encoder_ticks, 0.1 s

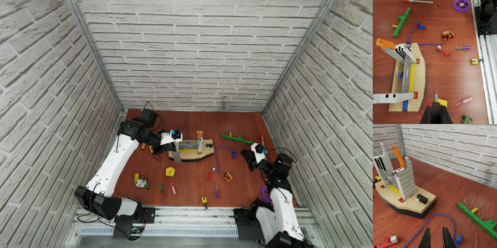R joints -21 44 23 -3 -58 -24, 268 -255 206, 76 61 -22, 63 -77 5, 14. L joints -19 81 92 -79 39 63, 237 111 297, 6 -69 -72, -100 -3 -6, 11. Camera -107 56 915, 62 -1 -79, 1 -100 2
1810,2547,2308,2017,1393,1779,14,1834,2974,3096,1151,2493,2763,11

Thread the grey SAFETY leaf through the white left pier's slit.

1792,2551,2317,1995,1364,1786,14,1901,3003,3069,1113,2513,2586,0
